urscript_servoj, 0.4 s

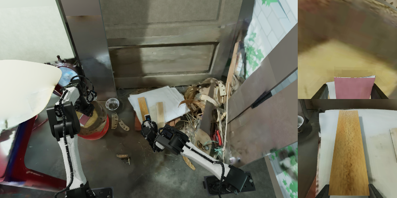R joints 48 189 103 50 33 25, 421 24 93, 86 14 -50, 14 -99 -3, 49. L joints 8 158 120 -58 -3 38, 461 379 253, -12 3 -99, -51 -86 3, 55. Camera 14 31 1307, 43 -3 -90, -10 -99 -2
servoj([0.8404, 3.3008, 1.7946, 0.8648, 0.5782, 0.4298]) # right
rq_move(122) # right
servoj([0.1327, 2.7656, 2.0908, -1.0104, -0.0472, 0.6710]) # left
rq_move(107) # left

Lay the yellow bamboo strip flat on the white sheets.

servoj([0.8412, 3.3021, 1.7934, 0.8534, 0.5779, 0.4301]) # right
rq_move(39) # right
servoj([0.1366, 2.7644, 2.0887, -0.9986, -0.0385, 0.6740]) # left
rq_move(0) # left
